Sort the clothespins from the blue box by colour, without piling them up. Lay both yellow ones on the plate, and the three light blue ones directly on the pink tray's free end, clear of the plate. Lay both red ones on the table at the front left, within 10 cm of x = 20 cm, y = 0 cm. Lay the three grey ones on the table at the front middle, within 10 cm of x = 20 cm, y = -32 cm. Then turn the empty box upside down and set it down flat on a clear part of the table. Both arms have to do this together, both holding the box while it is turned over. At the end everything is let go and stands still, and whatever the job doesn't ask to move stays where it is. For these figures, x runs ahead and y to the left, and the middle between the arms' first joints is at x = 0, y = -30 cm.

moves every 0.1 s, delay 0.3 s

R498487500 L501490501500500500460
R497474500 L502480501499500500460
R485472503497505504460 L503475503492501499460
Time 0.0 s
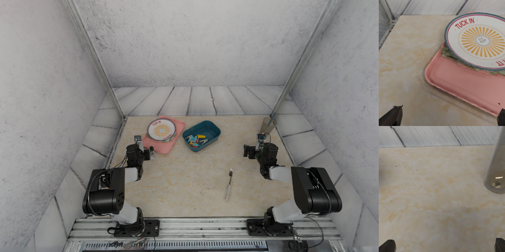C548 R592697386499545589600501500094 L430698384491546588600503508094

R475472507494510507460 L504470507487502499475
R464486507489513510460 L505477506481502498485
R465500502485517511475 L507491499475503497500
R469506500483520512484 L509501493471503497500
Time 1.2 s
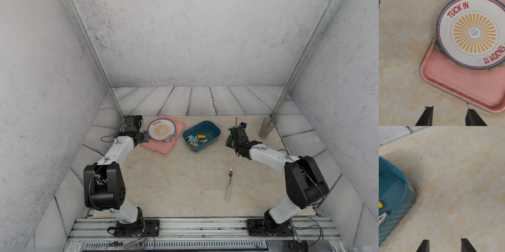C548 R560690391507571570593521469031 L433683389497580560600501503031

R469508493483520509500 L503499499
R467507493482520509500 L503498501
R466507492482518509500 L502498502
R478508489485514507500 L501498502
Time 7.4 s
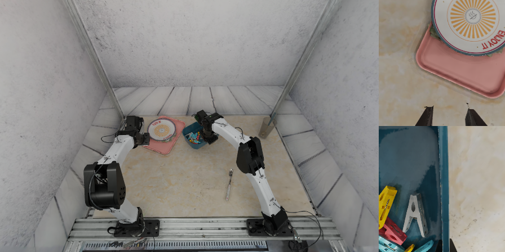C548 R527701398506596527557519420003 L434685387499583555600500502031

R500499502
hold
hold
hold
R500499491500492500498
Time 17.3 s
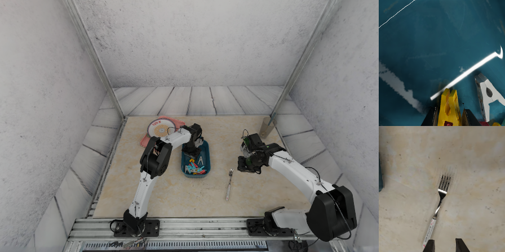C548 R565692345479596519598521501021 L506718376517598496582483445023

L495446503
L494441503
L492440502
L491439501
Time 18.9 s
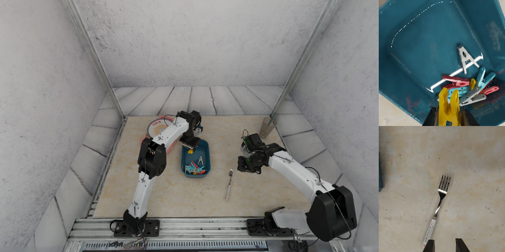C548 R565692345479596519598521501021 L503693377516599496582485445020

L500505500
L500504500
L500505500
L500504500
L500504500
L500504499
L500504499
R488500506500501498513 L491504508500496500490
R476501512500502497513 L481505516502492499490
R465500519501503496507 L472505524503488498490
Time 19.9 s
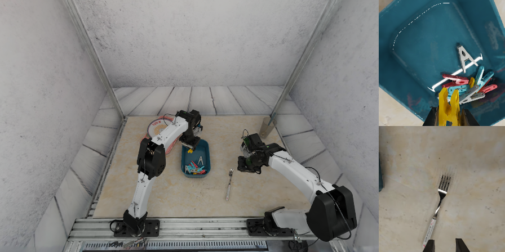C548 R565692345479596519598521501021 L503693377516599496582485445020

R461495526503505496500 L469503529505485497490
R462493530505507496500 L471496532508485496490
R463494530505509495500 L474492532509485495490
R464495528504509495500 L475489532510485495490
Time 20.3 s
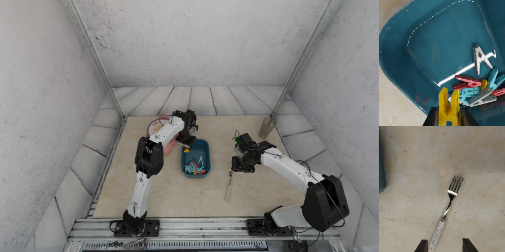C548 R556695348482597515598517503034 L494697382516599497587485453020

R464495527504509495500 L475487533510485495490
R465495526503508495500 L474487533510485495490
R466496524502508494500 L474487533510485496490
R467498521501508493500 L474488534510484496490
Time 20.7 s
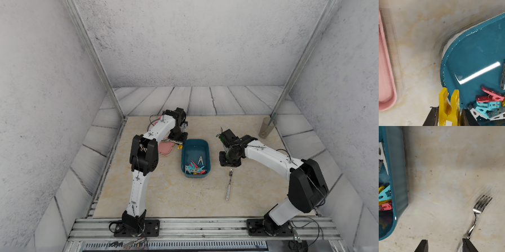C548 R541695357488598518599513499034 L483698392518598505593484468020

R467499520501508493500 L474489534510484496490
R468499518501508492500 L474490535510484496490
R469499518501507492500 L473491536510484496490
R472503517501507492500 L473493538509484496490
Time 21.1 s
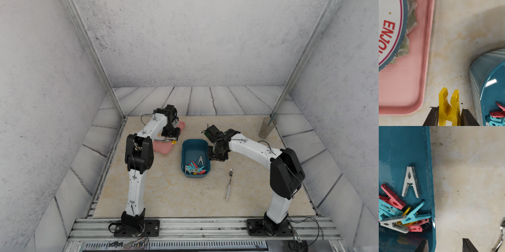C548 R527695365492598519600509496034 L473698400519597514597484482020

R476508516500507492500 L473494539509484496490
R487518511500506492500 L473498540509485496490
R496525507500505494500 L473502538508485496490
R503528503500504495500 L473502538507484496490
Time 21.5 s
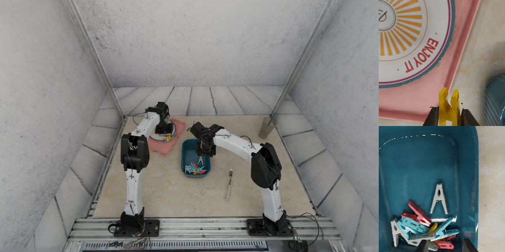C548 R515697371497598520600505492034 L463696409519595525598481497020

R504529504501503496500 L473501538508484496490
R502523504502503497500 L482499529507489497490
R502515504502502498500 L485499526506490498490
R501506504502502498500 L487498525506491498490
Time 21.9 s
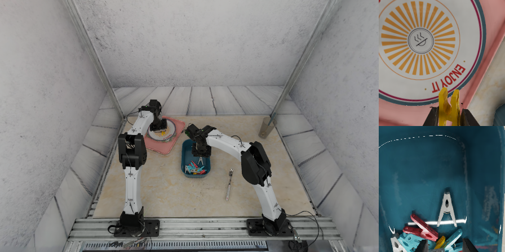C548 R515705372500598518600502491034 L453697418517593532597478511020

R501502504503502498500 L487499526506491498490
R501501503502502498500 L487501521505492498490
R502502503502502498500 L488501519504493499490
R503502502501502498500 L491500518504494499490
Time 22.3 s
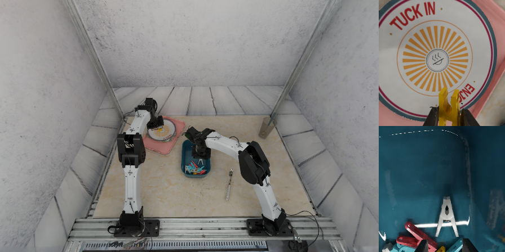C548 R515708372500598518600502490034 L450697422516592536596477517020

R502502502 L493499518505495499490
R501502501 L493500515504495499490
L492501514504495499490
L492501516504495499490
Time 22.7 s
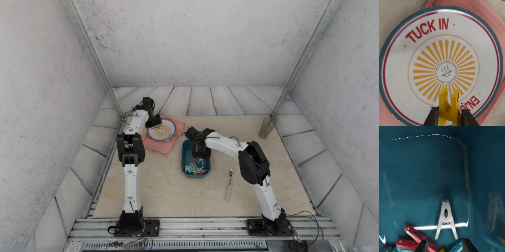C548 R516708373502598520599500489034 L446697426515591539594475522020

R499497500 L492500516504495499490
R499497500 L495500515504496499490
R499497500 L498500511503497500490
R499498500 L499500509503498500490
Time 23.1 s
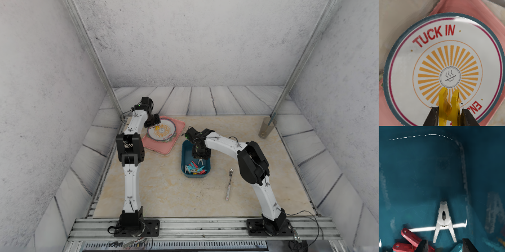C548 R516709373503598520599500488034 L444697428514590540593474525020

L500500509
L500500508
L500500508
L500501508
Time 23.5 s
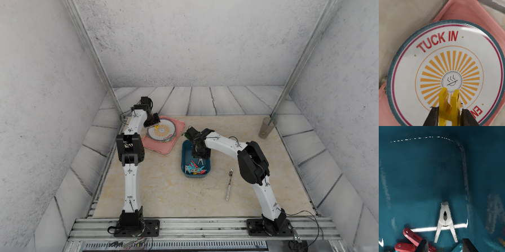C548 R515708373502598520599500488034 L443697428514590541593474526020

L501501506
L501500504
L501498502
L501497501
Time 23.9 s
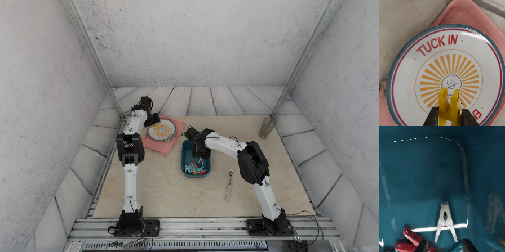C548 R515708373502598520599500488034 L443698430513590542593474527020

L501498500
hold
hold
hold
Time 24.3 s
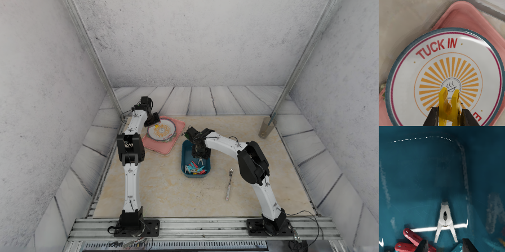C548 R515708373502598520599500488034 L443697430513589543593473527020

R500502500500498500500 L500511501
R501505501 L499523502
R502512501 L499534503
R502518502 L500540502
R503524502 L500533503
R503527502 L500526502
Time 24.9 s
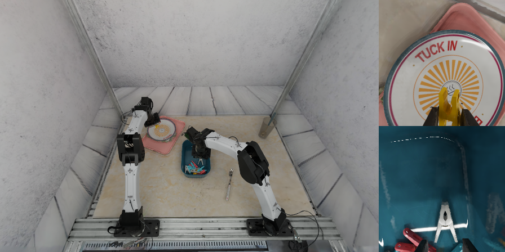C548 R515709373502598521599501489034 L443703431513589543593473527020

R502527501 L500518501
R502525501 L500513501
R502520501 L500510500
R502517501 L500509498
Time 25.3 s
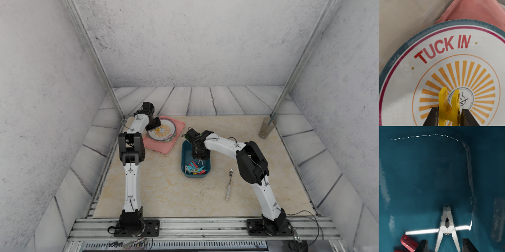C548 R515713373502598521599500489034 L443709432513589543593473527020

R503513500 L500510496
R503511499 L500511495497501500490
R504510498 L500509496497501500490
R504510498 L500506497
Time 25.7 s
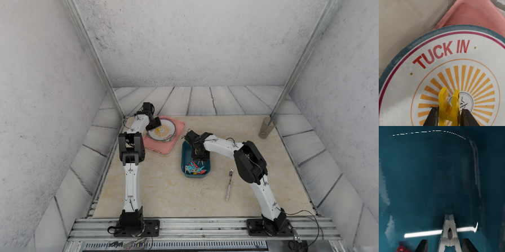C548 R514716374501598521599501490034 L443709432513588545593473526020

R504511498498498499477 L499503498498501500516
R504510498499498499477 L500500498499501500516
R503507499499499499488 L499499499499501500512
R503506499499500499494 L499498500
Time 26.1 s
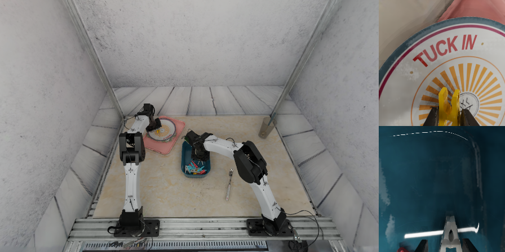C548 R515716374501598521600501490024 L443712432513589543593473527023

R503506499499500499494 L499498500
R503506499499500499494 L499497501
R503493497499500499504 L499482502
R503480495 L499468502
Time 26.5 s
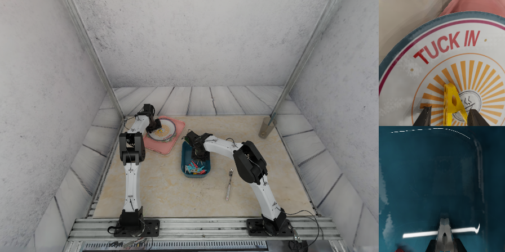C548 R515717374501598521600501491017 L443712431513590541593474527034

R503467493 L499457502
R502454493 L500455499
R499445494 L500475494
R497441496502500503500 L500496490495499499500
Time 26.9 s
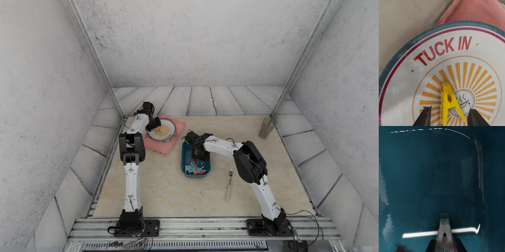C548 R516716373503598519600498492017 L443701434513588545593473526034

R497443495503501503500 L500511488493500499500
R498450495503501503500 L500512491495500499500
R498455495503501503500 L500509494496500500500
R499458496503501503500 L501508496
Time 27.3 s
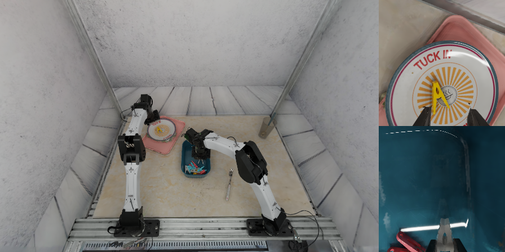C548 R516708373504598518600497492017 L442695433513588545593473526034

R498458496503501504500 L501504498
R496458497504501504500 L501502500
R496458497504501504500
R496458497504501505500
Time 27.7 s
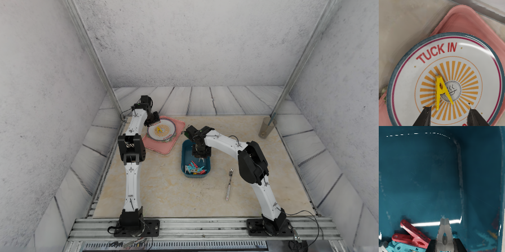C548 R517704372505598517600496492017 L442697432513590542593474527034

R496458497504501505500
R496461496504501504500 L501498501
R495463497505501505500 L501497501
R496466497505501505500 L501497501
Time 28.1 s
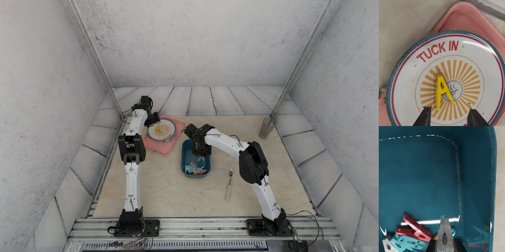C548 R517701372505598517600496492017 L442698432513590542593474527034

R496468497505501504500 L501497501
R496469497504501504500 L501497501
R496470497504501504500 L501497501
R496473499504501504500 L500497501
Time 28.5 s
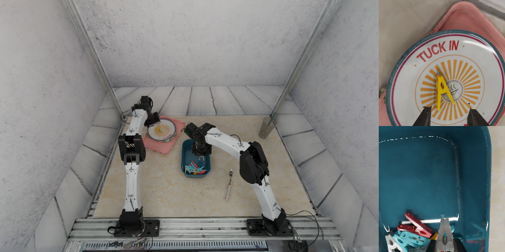C548 R517700372505598517600496492017 L442698431513590542593474527034

R497480500503501503500 L500498501
R499491500 L500498501
R501502500
R501506500
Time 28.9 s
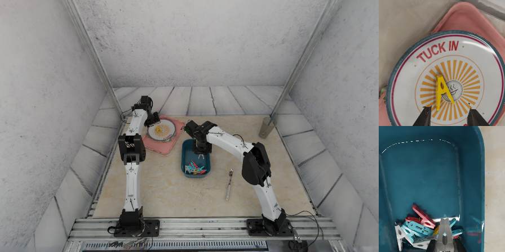C548 R515692371501598521600501491017 L442698432513590542593474527034

R500506500
R500506500
R500506501
R500506501
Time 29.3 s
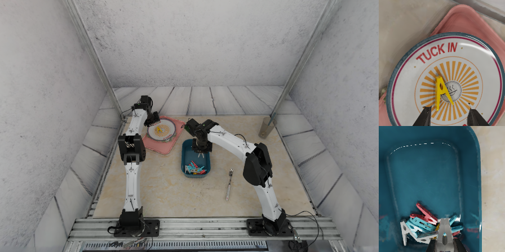C548 R515691371501598521600501491017 L442697432513590542593474527034

R500506500
R501506500
R501506500
R501506500
R501505499
R501504499
R501502500
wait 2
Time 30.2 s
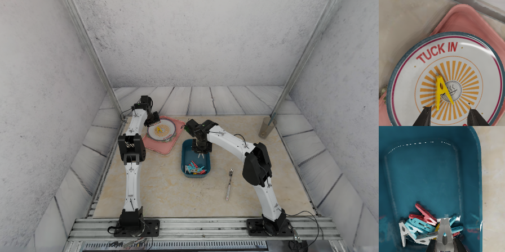C548 R515692371502598520600500491017 L442697432513590542593474527034

R499501487500496500500
R497501474500493500500
R494497463501490501500
R488482462505488505500
R486473465507488508500
R487475467507488508500
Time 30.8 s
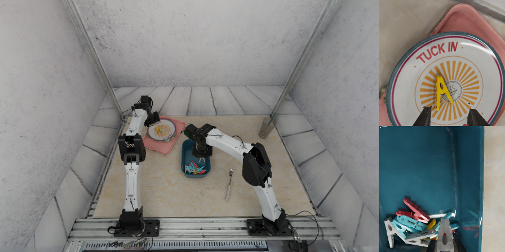C548 R517699363508599514600493495017 L442697432513590542593474527034

R488480467505488507500
R488485465504488506500
R488486464504488506500
R488485463504488506500
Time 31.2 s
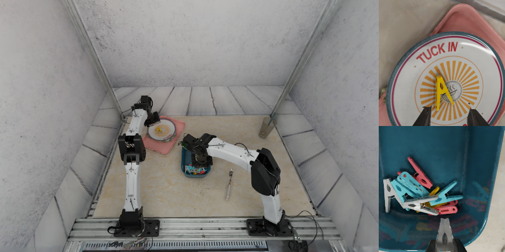C548 R515696349503599517600496508017 L442697432513590542593474527034

R488484464503488506500
R488485464503488506500
R490491465503488506500
R491497465502487506500
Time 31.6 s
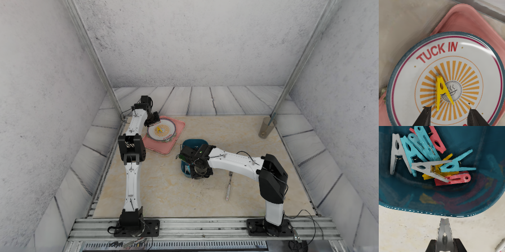C548 R512697334501599517597496522017 L442697432513590542593474527034

R491507472502490506500
R489515480502494507500
R489522490502497507500
R488526497503499508500
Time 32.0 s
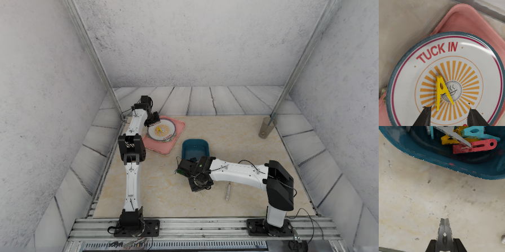C548 R512701322500599517594495534017 L442697432513590542593474527034

R486527502503501508500
R486530504502501508500
R486524504502501507500 L509500490499498500486
R487517504502501506500 L518499481498497501486
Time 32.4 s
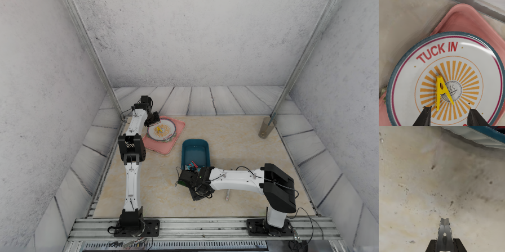C548 R513710320498599517593495537017 L442697432513590542593474527034

R486507504502501506500 L525497472497496502492
R488502504502501506500 L532479474502496502500
R491501502501501505500 L532466478506495502500
R494501501501500503500 L528465478506494502500
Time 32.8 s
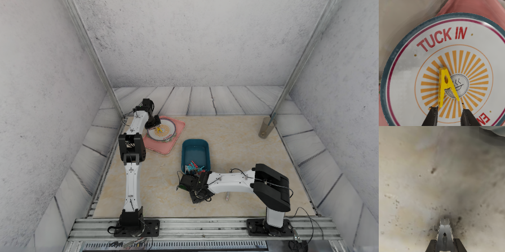C548 R512718320496598518593497536017 L446706425512594533593478530021

R494501501501500503516 L525471477505492503500
R495501501500500503516 L524479474502492503500
R495487501500500503511 L525484471501492503500
R496472500 L525484470500492503500
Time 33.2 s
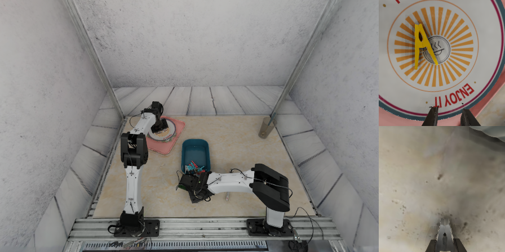C548 R511718321495598519593498536021 L457701417509594533592480532021

R497459500 L524482469500492503500
R497447501501500504500 L524481469501492503500
R501441502501500504500 L523482466500492503500
R508442502500500503500 L522484464499492503500
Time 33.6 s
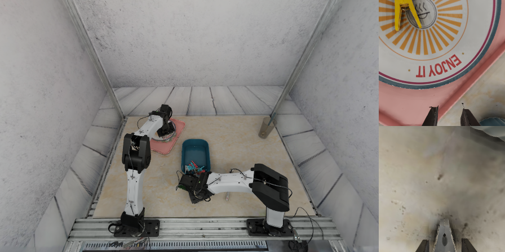C548 R511716320496598518593498536032 L468701408505595530592484537021

R521454507 L522485464498491503500
R531465510 L521486463497491503500
R539475515 L520487462497491504500
R541484515 L520488460497491504500
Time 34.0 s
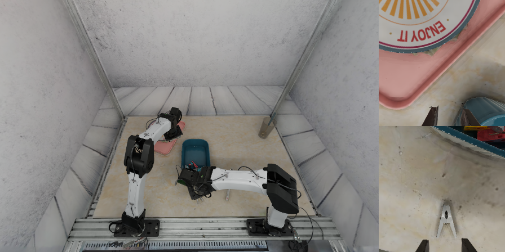C548 R512701322492598520593500536032 L479699398501596528590487541021

R541489514 L519488460497491504500
R538490514500497501500 L518487460497491504500
R536489515500496502500 L517487461497491504500
R535488515500496503500 L517487461497491504500
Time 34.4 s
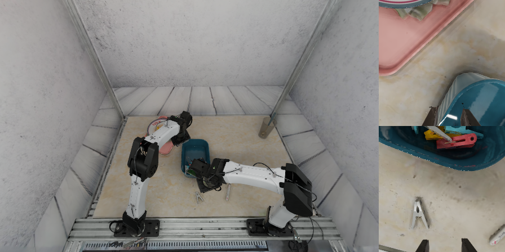C548 R526698328495598519594498533032 L490699388497597524588491546021

R535489515500496503500 L518488462497492504500
R535490515500495503500 L520488464498492504500
R534490514500495503500 L518495469498492504500
R534490514501494503500 L515504473498492504500
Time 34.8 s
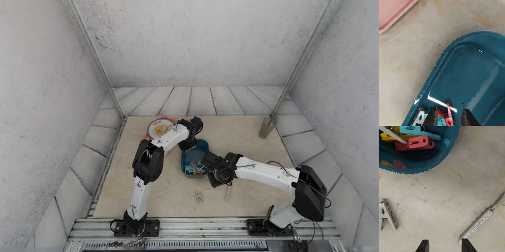C548 R537697333496598518595498532032 L498699378494598519587495550021

R534490514501494503500 L505517482498493505500
R533490513501494503500 L497527490498494505500
R521491508501494503500 L491523495499495505500
R518492506500494503500 L489523498499496504500
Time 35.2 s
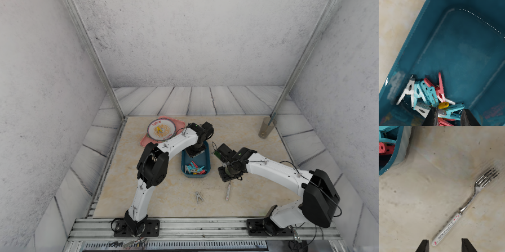C548 R549696339495598518595499531032 L508698370493598518585496553021

R516493506500494503500 L491520500500498503500
R517492506501495503500 L490520500500498503500
R514492505501496503500 L490518499500498503500
R510492503501496503500 L490513499500498503500
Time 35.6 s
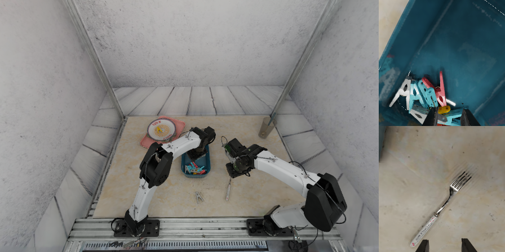C548 R557696342495598517594499533032 L508705369492598517584497555021

R508492502501496503500 L490508499500498503500
R507492502501496503500 L490505499500498504500
R506492502502497503500 L488505498499498504500
R506492502502497504500 L488505497499498504500
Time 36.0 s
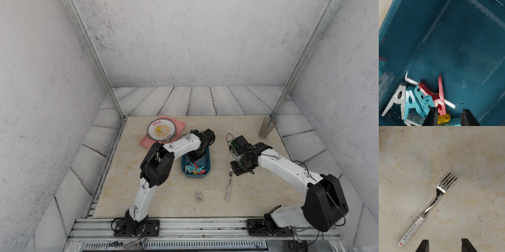C548 R563695345495599517594499533032 L508708370492598518583497555021

R506491502502497504500 L489504497499499504500
R506491503502498504500 L492502498
R502492501502497503500 L496499499
R499492500502497503500 L498499498
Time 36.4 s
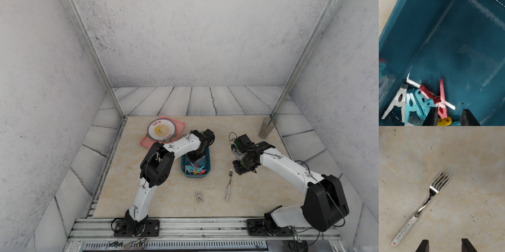C548 R566695346495599516594499534032 L506710369490598517583499556021

R497492499502498503500 L498499498
R497492499502498503500 L499499498
R497492499502498503500
R498493500502499503500
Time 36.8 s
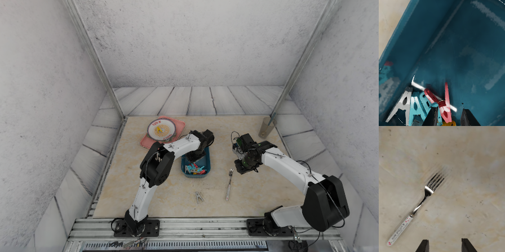C548 R567695346495599516594499535032 L505710369489598517583500556021

R498495500
R499497500
L501498500
hold
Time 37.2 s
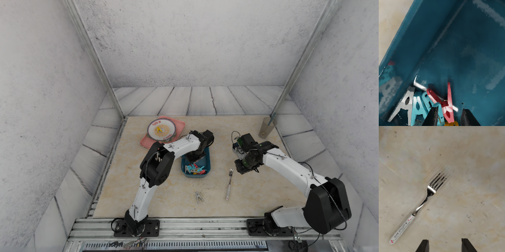C548 R566694346492598518593501536032 L505710369488598516583501556021

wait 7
L500501503500499499500
L499504506
L499511507
L498517507
L499523506
L499528504
